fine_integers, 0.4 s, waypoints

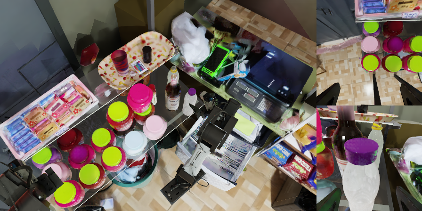R 247 -495 177, 98 6 -18, 9 -99 12, 84. L 276 236 407, 49 1 -87, 1 -100 -1, 92. Camera -69 16 1231, 35 -29 -89, -64 -77 0
24695,-49537,17655,23755,2245,19870,8422,27569,23636,40698,-30339,-103,-7883,9220

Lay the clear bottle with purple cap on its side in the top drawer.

26782,-48435,15122,24908,581,20047,8506,27576,23639,40718,-30334,-103,-7897,9220
